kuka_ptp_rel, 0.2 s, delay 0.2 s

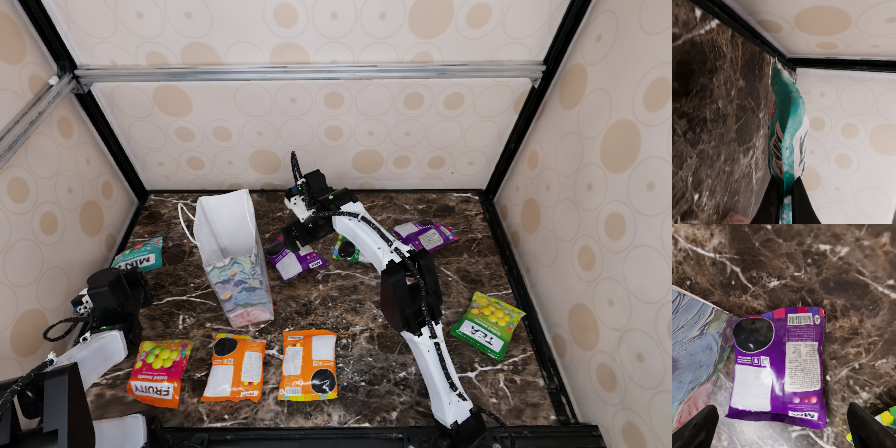R joints 31 136 127 -53 -11 -3, 476 23 112, 30 42 -86, 62 -77 -15, 94. L joints 17 75 25 26 -4 -92, 360 416 132, 87 31 -39, 36 14 92, 7. Camera -129 -57 884, 64 -1 -77, -1 -100 0

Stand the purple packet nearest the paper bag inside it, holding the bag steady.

R: PTP_REL {A1 -0.08, A2 1.86, A3 -1.88, A4 3.89, A5 -0.05, A6 -0.37}
R: GRIP(94.0)
L: PTP_REL {A1 0.12, A2 5.35, A3 -1.07, A4 6.50, A5 0.22, A6 -0.08}
L: GRIP(2.4)
